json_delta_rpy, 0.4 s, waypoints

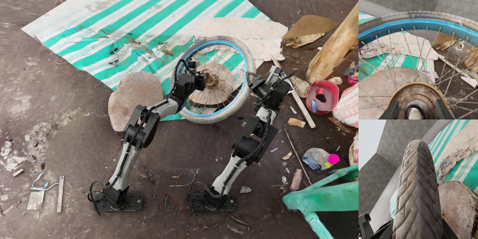R 517 -388 257, 92 40 -6, 21 -59 -78, 42. L 574 -181 203, 79 -61 -8, -55 -75 35, 41. Camera -146 -44 981, 50 -2 -86, 0 -100 2

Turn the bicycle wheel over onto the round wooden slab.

{"right": {"position": {"x": -1.6, "y": 4.8, "z": -0.3}, "rotation": {"roll": 0.6, "pitch": 0.7, "yaw": 1.3}, "grip": 0.58}, "left": {"position": {"x": -21.2, "y": 21.0, "z": 8.5}, "rotation": {"roll": 0.0, "pitch": 0.1, "yaw": 0.0}}}
